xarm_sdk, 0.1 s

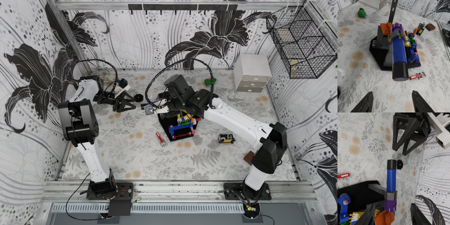R 311 80 250, 42 58 -70, 75 22 63, 50. L 375 222 163, 6 -88 -47, -95 -20 26, 51. Camera -125 39 903, 52 1 -86, 0 -100 -1
right.set_servo_cartesian([310.9, 80.1, 250.1, 138.0, -19.9, 123.4])
right.set_gripper_position(459)
left.set_servo_cartesian([374.6, 221.5, 162.8, 151.5, -57.5, -53.5])
left.set_gripper_position(476)

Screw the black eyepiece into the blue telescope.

right.set_servo_cartesian([311.0, 80.0, 250.3, 138.0, -19.9, 123.4])
right.set_gripper_position(467)
left.set_servo_cartesian([365.8, 208.2, 161.6, 137.2, -54.8, -41.2])
left.set_gripper_position(489)
